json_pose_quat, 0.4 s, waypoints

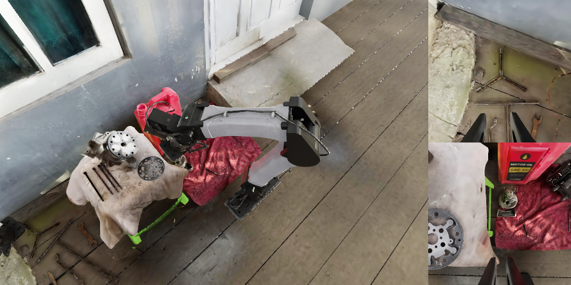R 252 -172 356, 43 0 -90, 3 -100 2, 13. L 449 407 181, 45 17 -88, 34 -94 -1, 29. Camera -120 -17 1014, 39 -34 -85, -66 -75 -1
{"right": {"position": [0.252, -0.172, 0.356], "rotation": [0.004, 0.975, 0.019, 0.223], "gripper": 0.013}, "left": {"position": [0.449, 0.407, 0.181], "rotation": [0.046, -0.954, -0.169, -0.244], "gripper": 0.029}}

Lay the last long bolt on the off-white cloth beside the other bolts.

{"right": {"position": [0.270, -0.314, 0.292], "rotation": [-0.013, 0.975, 0.032, 0.219], "gripper": 0.012}, "left": {"rotation": [0.047, -0.954, -0.170, -0.244], "gripper": 0.030}}
